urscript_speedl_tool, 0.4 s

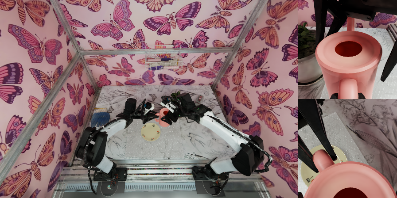R 101 679 422, -61 71 35, 52 3 85, 92. L 41 692 419, 97 22 9, 9 -1 -100, 18. Camera 895, -1 78 63, 100 1 0

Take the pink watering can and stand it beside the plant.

speedl(in_tool([-0.001, 0.000, 0.001, -0.01, 0.00, -0.01]), a=5) # right
rq_move(0) # right
speedl(in_tool([0.000, 0.000, 0.000, 0.00, 0.00, 0.00]), a=5) # left
rq_move(255) # left
